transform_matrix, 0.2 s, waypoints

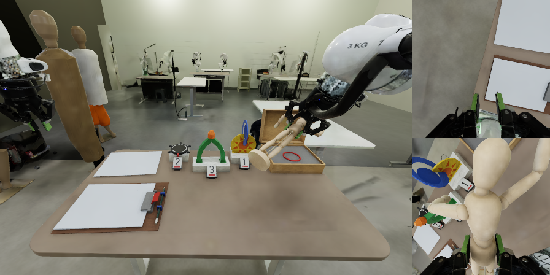R 448 -298 304, 29 26 -92, -65 -65 -39, 39. L 411 556 322, 17 5 -98, 32 -95 1, 26. Camera -87 5 555, 89 0 -46, 1 -100 1
right matrix: 0.704 -0.649 0.287 0.448 -0.710 -0.653 0.265 -0.298 0.016 -0.390 -0.921 0.304; gripper: 0.039
left matrix: 0.932 0.321 0.166 0.411 0.317 -0.947 0.048 0.556 0.173 0.008 -0.985 0.322; gripper: 0.026

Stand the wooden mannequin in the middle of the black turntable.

right matrix: 0.822 -0.428 0.376 0.501 -0.526 -0.823 0.213 -0.208 0.218 -0.373 -0.902 0.354; gripper: 0.000
left matrix: 0.933 0.321 0.165 0.412 0.317 -0.947 0.054 0.559 0.174 0.002 -0.985 0.323; gripper: 0.027
